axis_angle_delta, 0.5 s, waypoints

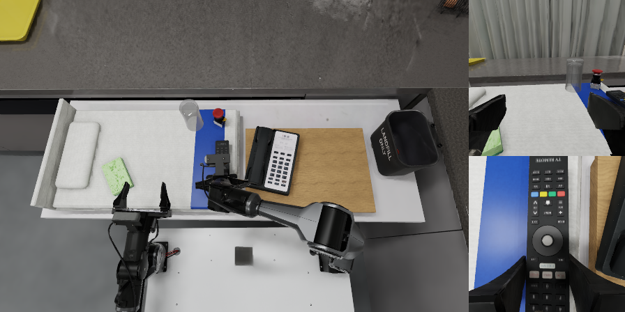R 225 61 104, 41 5 -91, 6 -100 -3, 47. L 190 280 192, 100 -4 3, -3 -100 -4, 99. Camera 13 -9 933, 34 3 -94, -1 -100 -4

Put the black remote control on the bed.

right position: 0.8 -0.1 1.9; rotation: 0.18 -0.94 0.30 4.1; gripper: 7.6
left position: 0.0 0.0 0.0; rotation: -0.84 -0.53 -0.11 0.1
